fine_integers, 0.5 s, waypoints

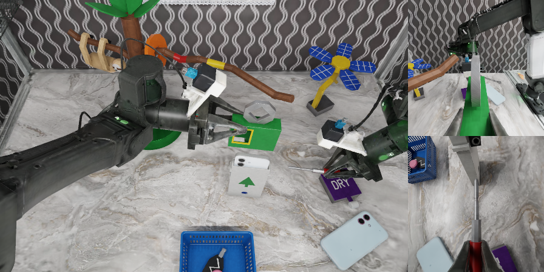R 323 -272 120, -6 63 -78, 98 -12 -17, 15. L 336 -64 271, -9 -99 -8, -99 8 6, 27. Camera 0 4 714, 57 0 -82, 0 -100 1
32262,-27195,11979,-19471,-16176,-5101,1459,33629,-6358,27087,12326,-12678,10663,2707

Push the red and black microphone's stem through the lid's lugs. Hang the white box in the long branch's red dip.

32167,-27219,11999,-19539,-16159,-5009,0,33031,-6960,26687,11473,-12966,11137,0
